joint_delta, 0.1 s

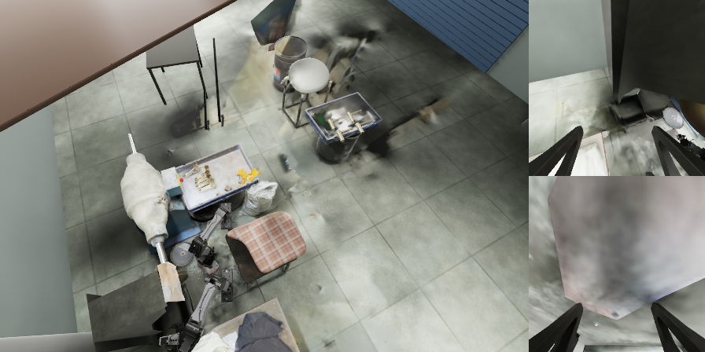R joints 52 183 77 27 -8 72, 171 15 -383, 0 23 -97, -34 -92 -21, 92. L joints 65 90 94 -60 49 47, 269 528 303, 83 0 -56, 2 -100 3, 92. Camera -235 483 1960, -4 -48 -88, -100 8 0

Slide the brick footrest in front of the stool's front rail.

R492499476522534486500
